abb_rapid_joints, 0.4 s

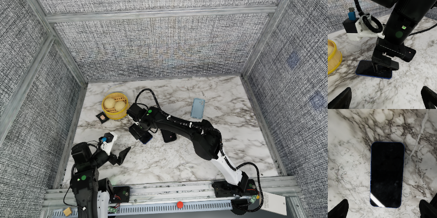R joints 56 133 117 -52 2 12, 309 146 88, 25 30 -92, 69 -72 -4, 94. L joints 15 23 22 -35 49 28, 197 224 177, 71 -60 -38, -64 -77 1, 93. Camera -117 21 921, 55 -1 -83, -5 -100 -3
T_ROB_R: MoveAbsJ [55.5,132.8,117.4,-51.5,1.8,12.1], vmax, fine, tool0;
T_ROB_R: g_MoveTo 94.2;
T_ROB_L: MoveAbsJ [15.4,22.8,21.8,-35.4,49.5,28.5], vmax, fine, tool0;
T_ROB_L: g_MoveTo 93.4;

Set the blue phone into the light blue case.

T_ROB_R: MoveAbsJ [56.1,137.0,123.0,-57.6,4.5,13.8], vmax, fine, tool0;
T_ROB_R: g_MoveTo 94.3;
T_ROB_L: MoveAbsJ [15.5,23.0,22.0,-34.6,49.4,28.2], vmax, fine, tool0;
T_ROB_L: g_MoveTo 94.4;
